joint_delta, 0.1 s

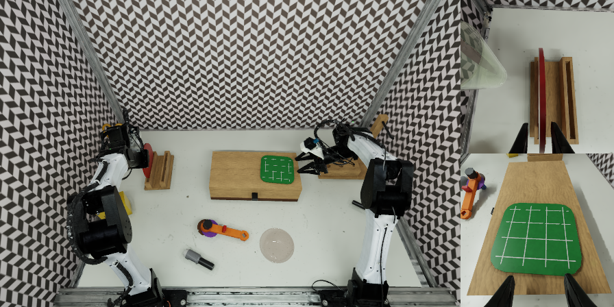R joints -5 127 105 -70 -58 -94, 434 -193 130, 3 85 -53, 100 -3 1, 51. L joints 15 102 78 -29 7 11, 457 410 142, 59 4 -81, 5 -100 -1, 24. Camera -119 57 879, 63 1 -77, 0 -100 -2

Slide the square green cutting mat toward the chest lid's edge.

R497510465552499494499 L502490494479505500501
